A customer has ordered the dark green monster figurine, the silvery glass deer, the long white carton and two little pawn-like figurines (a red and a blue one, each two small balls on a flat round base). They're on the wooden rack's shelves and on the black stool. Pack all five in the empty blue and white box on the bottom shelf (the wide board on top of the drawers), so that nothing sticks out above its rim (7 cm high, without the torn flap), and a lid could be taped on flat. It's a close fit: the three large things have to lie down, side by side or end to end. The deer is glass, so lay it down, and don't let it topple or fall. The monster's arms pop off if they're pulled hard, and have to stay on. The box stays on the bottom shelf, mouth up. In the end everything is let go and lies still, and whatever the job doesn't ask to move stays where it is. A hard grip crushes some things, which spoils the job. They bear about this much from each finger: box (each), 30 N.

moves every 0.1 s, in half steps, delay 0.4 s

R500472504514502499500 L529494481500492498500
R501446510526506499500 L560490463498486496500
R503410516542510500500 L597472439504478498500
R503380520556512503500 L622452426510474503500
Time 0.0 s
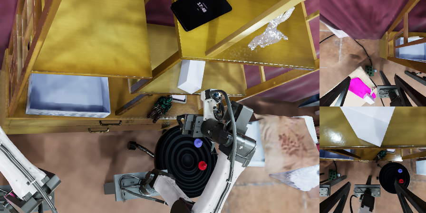C559 R644728316492586550599502512092 L480733314496590544599498513092

R501358518564514505500 L638452421516478501494
R497350516566512509500 L640464425518484497494
R497344518566512511494 L639488447512506493494
R497346520563510513494 L638504465507524488500
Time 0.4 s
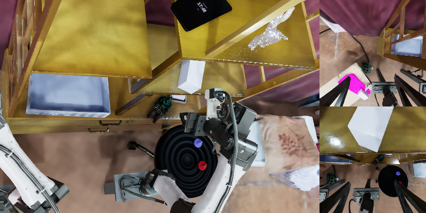C559 R645719319496578563600498509092 L493732307496590542598495520092

R497340516561506513495 L623524490495538488500
R498334508563504513500 L612534506487546489500
R494330504564500511500 L604538511482548493495
R492334502562496511500 L603538515482550497495
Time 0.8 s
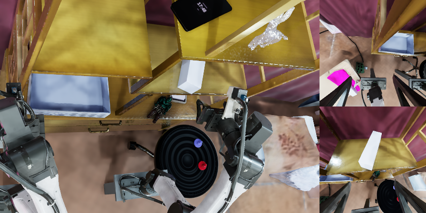C559 R646696324500550586600497501087 L519728297501586550599492511084

R492336500560494509500 L605538515484552501500
R492338496558492507500 L607540513484554503500
R492348494554490505500 L618546512486554507500
R492358496550490505500 L626550512489556511500
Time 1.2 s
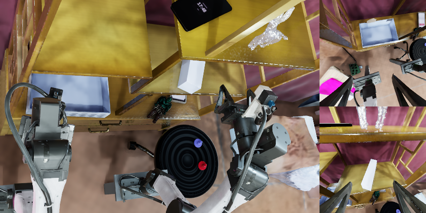C559 R647671326502519598600499498086 L537734298518590539598487484081

R491410524532490506500 L635548515495552512494
R491458552514494507500 L639542519501546512494
R496486544504498506500 L639546521505538512495
R507488520504506502500 L641546523509530512500
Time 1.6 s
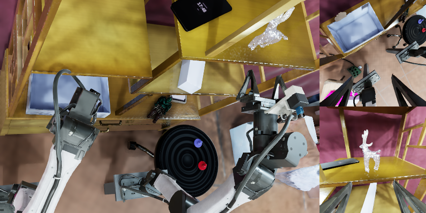C559 R647641327499482598600499500086 L560743300528594519585485449080

R510482499508508500500 L641544529516520509500
R499474478510504499500 L640546533518514505500
R497478478510502499500 L638548541520506501500
R497480480508502498500 L638550545522500499500
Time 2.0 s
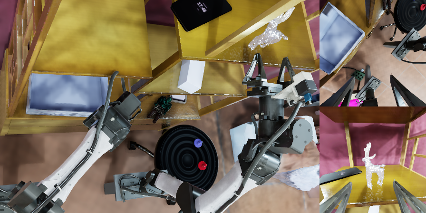C559 R647640337496481598600502505086 L585754302524597509568490427072

R497484482506502498500 L635552553524492495500
R499490490 L633554559524486491500
R500494496 L622556576523476487500
L616556590521470483500
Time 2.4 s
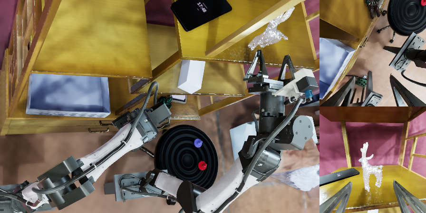C559 R647638336496478597600501504086 L609767307522597513561497421072

L593554597519466481500
L577550596515466481500
L556544579511476487500
R500504504 L546540570508484492500
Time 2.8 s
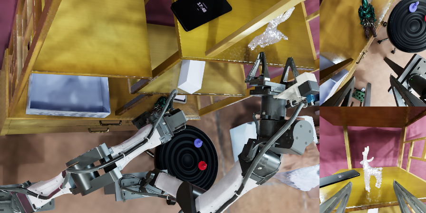C559 R646636334497476597600501503086 L630781317525593525566502425072

R500504504 L527518553506488494500
R502504504 L516496541506492494500
R502504504 L510478531508494492500
R500504504 L513472529508494492500
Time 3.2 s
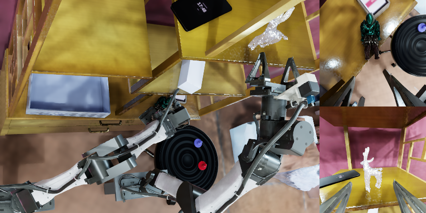C559 R646636334497476597600501503086 L641793326527591531574501433072

R500504502 L511474527508494492500
L511476527508496494500
L505482522506496496500
L503490514
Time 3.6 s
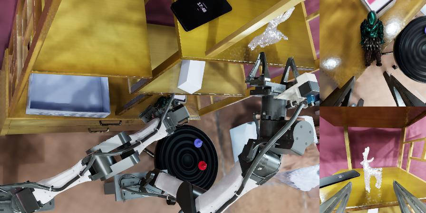C559 R646636334497476597600501503086 L642796328527591531575501434072

L500500506
L500504502
L502504500
hold
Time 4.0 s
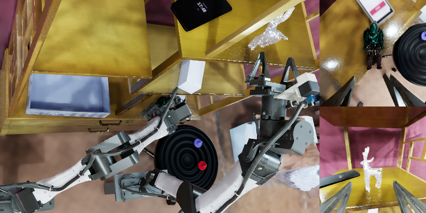C559 R646636334497476597600501503086 L643793331528589534576501435072

hold
hold
hold
hold
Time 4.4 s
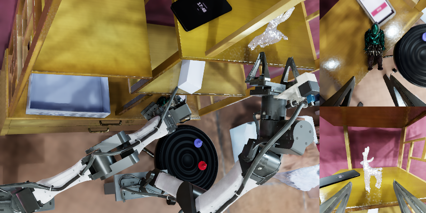C559 R647636334497476597600501503086 L643793332528589535577501436072

hold
R499500520 L512516507
R500502540498500500500 L523534513
R503504554 L527546517
R507498554 L523548517
R507494550502504498495 L521536517
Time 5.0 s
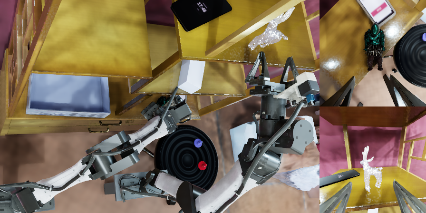C559 R646636334497476597600501504086 L644793332528589535577501436072

R506486542504504498495 L519526519500498498500
R503476528508504496495 L515524521500498498494
R501476528510504497500 L513528521500498500494
R503480518508504496500 L507520514
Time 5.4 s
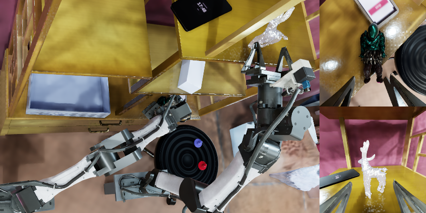C559 R646641345495482598600503505083 L648801335528590535577501436072

R504484508506504498500 L502512506
R504482500506504498500
R502480494506504496500
R500482494506502496500
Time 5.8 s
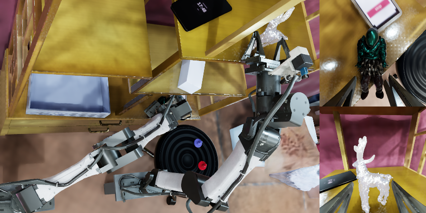C559 R646640351495481598600502505079 L651805338528589536577501436067

R500486498506502498500 L496502500
R502492502 L496502500
R502494502
hold
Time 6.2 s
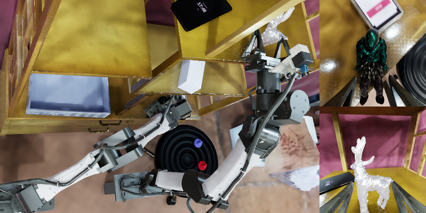C559 R646639350496480598600502504079 L651805338528589536577501436067

hold
hold
hold
hold
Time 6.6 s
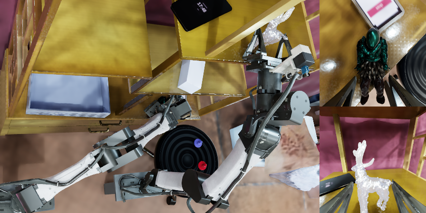C559 R646638350497478598600501504079 L651805338528589536577501437067

hold
hold
R500502502498500500495 L494512496498500502495
R500502502498500500495 L486524491496500504495
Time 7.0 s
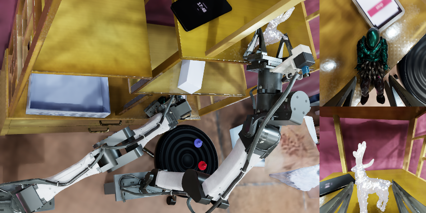C559 R646637350497477597600501503079 L651805338528589535577501437067

R500502500498500500490 L492514494498500502490
R500498496500500500490 L498504498500500500490
R498496492500500500490 L502500498500500498490
R498494492502500500490 L502500498500500500490
R499484486500500500490 L502476498500500498490
R501478482500500500490 L504452500502500496492
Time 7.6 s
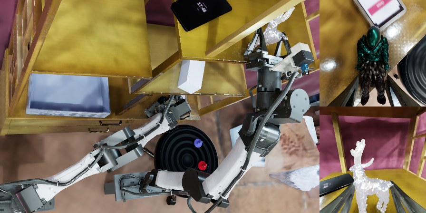C559 R646638352497479598600501504067 L651805338527589535577501437054

R500478454502500500495 L493450488502500496495
R503484432502500498495 L483450475502500496495
R501482410504498498495 L472440459502500496505
R496468390510496499505 L467426448502502494500
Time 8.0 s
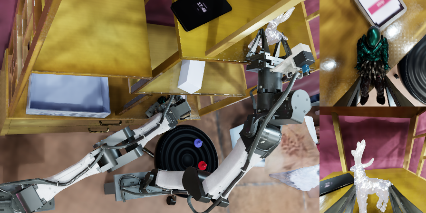C559 R646637350497480598600502503059 L650805338526590534577502437047

R487468411512494499500 L482428461507502490500
R481476443510492499500 L499432478509502488500
R485490477504492500500 L513436487509502488500
L515442489507502490500
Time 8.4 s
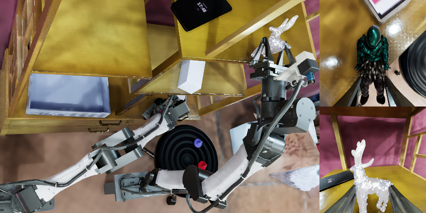C559 R649637341500482598600501500059 L644804334523592532578503437047

L515444489507502490500
L515444489509502488500
L512446491507502490500
L510454497507500490500
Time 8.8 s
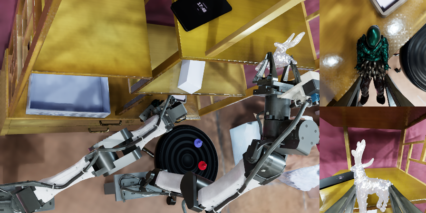C559 R646633334498478597600500502059 L642803333523592532578502437047

L504474502504500494500
L500494502
L496508500
L496510500
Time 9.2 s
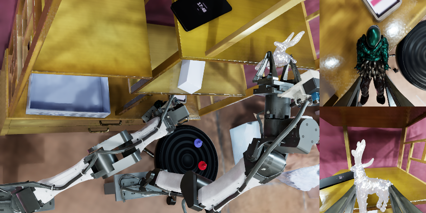C559 R646634334497478598600501504059 L644796331527590535577501437047

L498508500
L500506502
L500504502
L500504502
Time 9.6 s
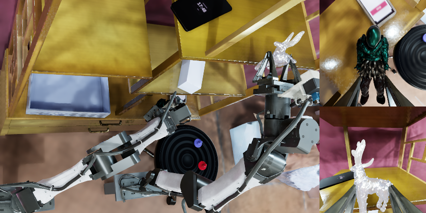C559 R646634334496478598600501504059 L644795331528589535577501437047

L500504500
hold
L500504500
L498504500
L500504500
L500504500
L500504500
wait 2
L475494481497508510500
L450486463497516518500
L417468442495528526500
L405438433497538524500
R479520489492496498500 L399418431499544520500
